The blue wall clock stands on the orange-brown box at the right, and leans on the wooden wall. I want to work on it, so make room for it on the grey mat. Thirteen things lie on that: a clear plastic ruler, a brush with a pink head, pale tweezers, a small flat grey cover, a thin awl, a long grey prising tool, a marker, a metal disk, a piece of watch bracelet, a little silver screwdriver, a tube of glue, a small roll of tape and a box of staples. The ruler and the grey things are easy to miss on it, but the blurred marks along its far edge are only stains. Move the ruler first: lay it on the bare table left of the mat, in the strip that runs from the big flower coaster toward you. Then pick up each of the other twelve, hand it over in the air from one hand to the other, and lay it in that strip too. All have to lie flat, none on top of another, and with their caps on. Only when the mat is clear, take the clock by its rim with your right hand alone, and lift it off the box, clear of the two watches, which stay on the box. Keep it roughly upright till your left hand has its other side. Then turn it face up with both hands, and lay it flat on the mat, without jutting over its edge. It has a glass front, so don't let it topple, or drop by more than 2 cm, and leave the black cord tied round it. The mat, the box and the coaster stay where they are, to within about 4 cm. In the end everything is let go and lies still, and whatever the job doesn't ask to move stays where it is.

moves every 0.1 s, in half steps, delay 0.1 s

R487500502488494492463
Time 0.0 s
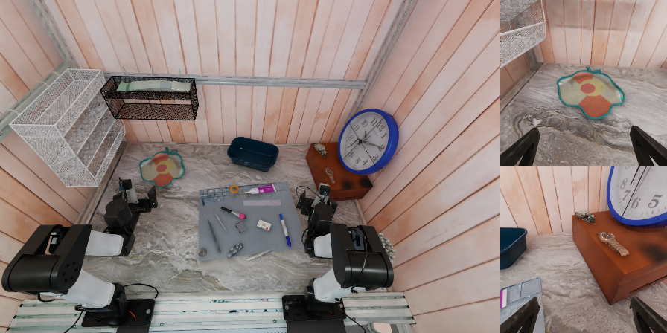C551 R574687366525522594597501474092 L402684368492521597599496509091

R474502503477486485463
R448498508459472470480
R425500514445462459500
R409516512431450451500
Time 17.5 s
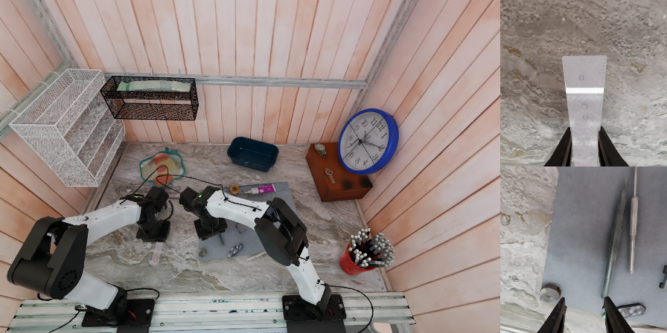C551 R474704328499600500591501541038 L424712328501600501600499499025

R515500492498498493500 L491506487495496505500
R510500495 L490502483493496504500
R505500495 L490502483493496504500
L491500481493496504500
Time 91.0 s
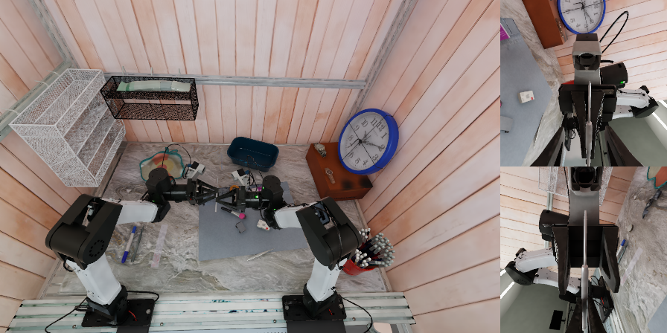C551 R477666344400501498501597523005 L479664352600501504502403476041

hold
hold
L501504498498500501460
L501504498498500501460
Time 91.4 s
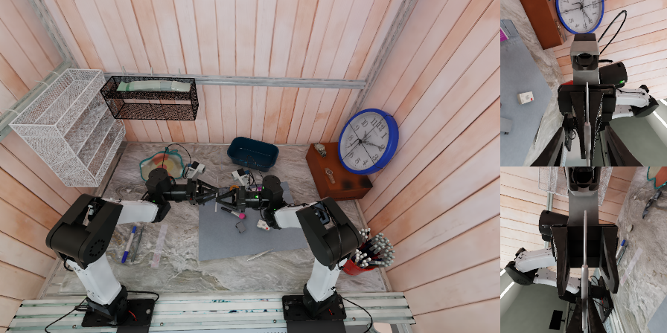C551 R477666344400501498501597523005 L479664352600501503501403476018

L501504498498500501482
L499504498
L499504498
L498504499
L499504498
L499504498
L498504499
L501504498
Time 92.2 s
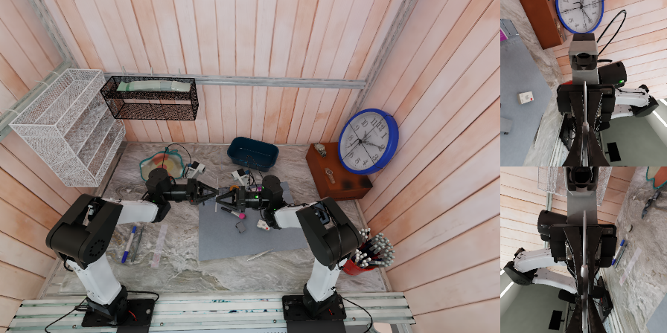C551 R477666344400502498501597523005 L479664352600501503502403476005

hold
R500498500501500502540
R500498500501500502540
R500500500502500501531
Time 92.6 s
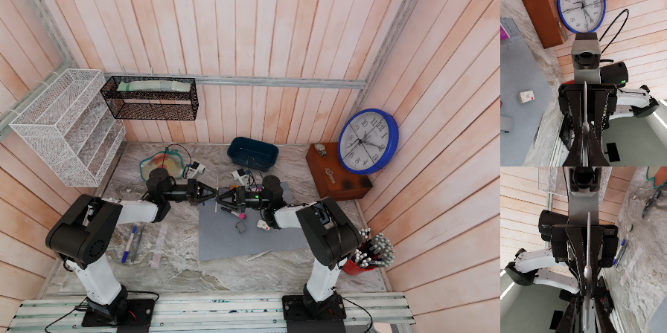C551 R477665345400500498500597524044 L479665351600502503503403478005

R500506500499500498506 L500494500
R500510500 L500492500
R500510500 L500492500
R501510498 L500492500
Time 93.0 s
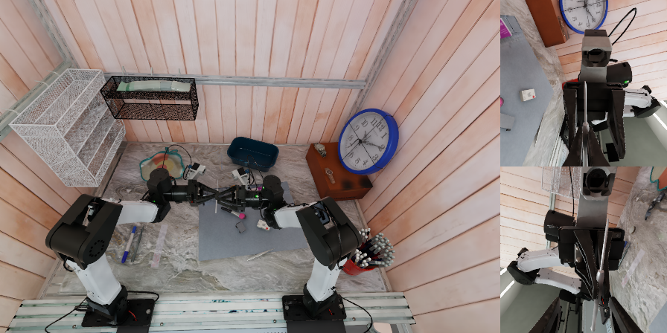C551 R477665345400500498500597524048 L479665351600502503503403478005

R501508498 L500492500
R511506499 L477494500
R521504500 L457496498
R541506501504506493500 L421502492498488506496
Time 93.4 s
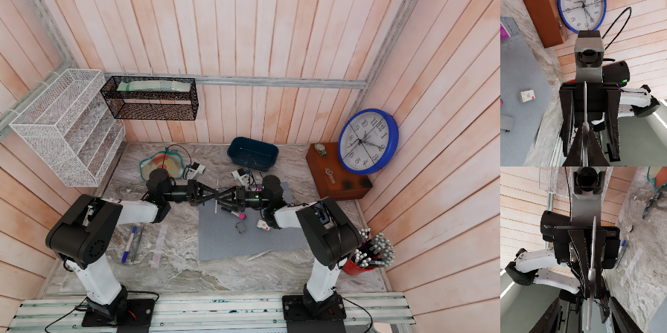C551 R477666345400501498501597523048 L478666351600502503502403478005

R562508503508512486500 L391500490498474514496
R572514504515516471500 L377502479499464527496
R569520505519518462500 L379514474498458537496
R555546512521514448500 L382544468488456549496
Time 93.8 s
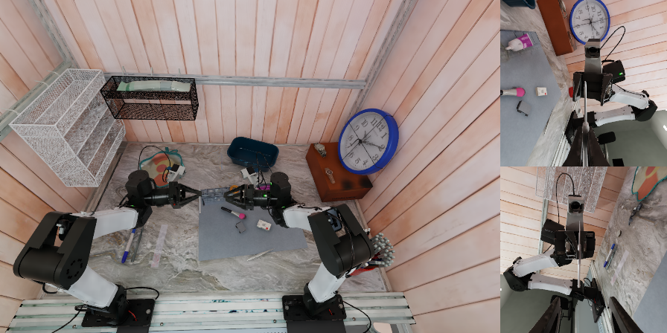C551 R488666348401513508515594531048 L458661349596511525518405475005

R543570523522514438500 L384574463478456556496
R530588525522508423500 L382594456468458570496
R526600520526502410500 L382596448465462579496
R518604516526490401500 L384590442461470593496
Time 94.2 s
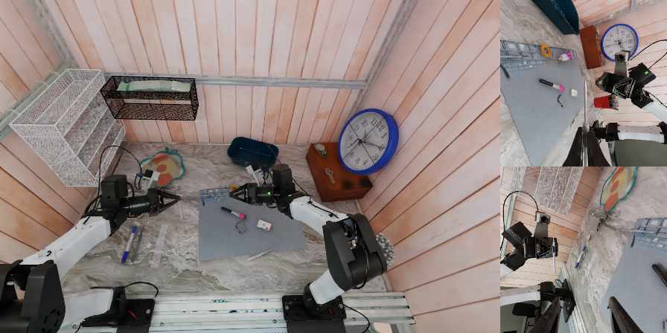C551 R492672355411543518546577543048 L440671345579543544551415492005

R512614508524480395500 L383586435461478601496
R513622498516468392500 L384592427453490607496
R521620493514460392500 L381598422446500609496
R526612491509452395500 L387604422438512607496
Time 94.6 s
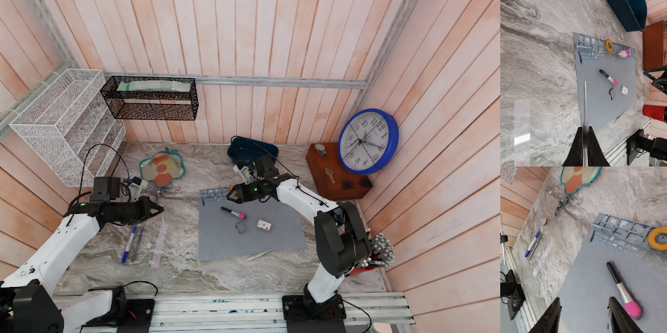C551 R489686358439578514567542561048 L424682338543582538586450509005

R530606488507446396500 L393610424431522603496
R534596483501440401500 L406614427434528587496
R538586477496434403500 L413610434440530572496
R543568473491438416500 L435592450462522547496
